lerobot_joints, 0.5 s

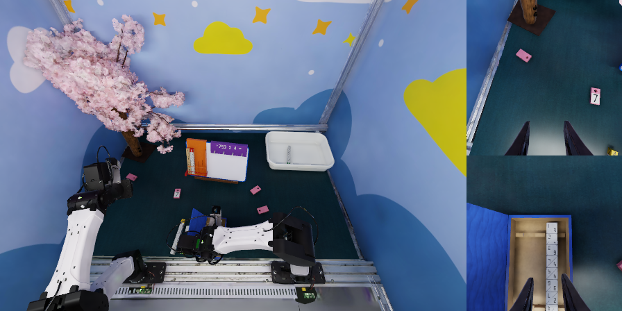R joints 83 104 70 -53 32 87, 129 12 69, 53 -3 -84, -9 -100 -2, 28. L joints 12 55 55 -49 1 1, 263 363 210, 64 13 -76, 19 -98 0, 35. Camera -135 -51 894, 63 -1 -78, 0 -100 1
{"right_j1.pos": 83.3, "right_j2.pos": 104.1, "right_j3.pos": 70.1, "right_j4.pos": -52.9, "right_j5.pos": 32.4, "right_j6.pos": 86.6, "right_grip.pos": 29, "left_j1.pos": 12.5, "left_j2.pos": 54.7, "left_j3.pos": 54.6, "left_j4.pos": -49.4, "left_j5.pos": 1.1, "left_j6.pos": 1.1, "left_grip.pos": 36}

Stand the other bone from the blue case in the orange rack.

{"right_j1.pos": 83.2, "right_j2.pos": 103.3, "right_j3.pos": 69.2, "right_j4.pos": -53.2, "right_j5.pos": 32.6, "right_j6.pos": 86.0, "right_grip.pos": 29, "left_j1.pos": 12.5, "left_j2.pos": 54.7, "left_j3.pos": 54.6, "left_j4.pos": -49.1, "left_j5.pos": 1.1, "left_j6.pos": 1.1, "left_grip.pos": 37}
